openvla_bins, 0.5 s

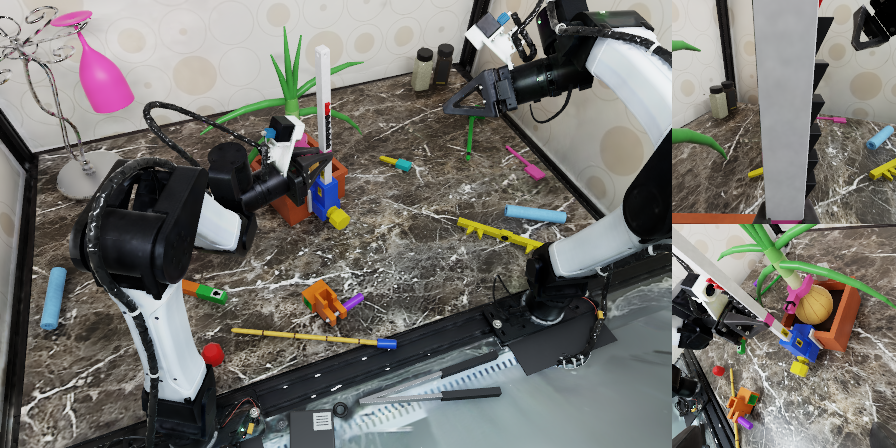R 193 -191 727, -89 20 41, 36 -26 90, 94. L -24 -120 796, 79 -48 38, 61 61 -50, 16. Camera 730, 0 -62 -78

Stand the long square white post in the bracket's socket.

128 128 128 128 128 128 255 128 135 137 128 128 128 0
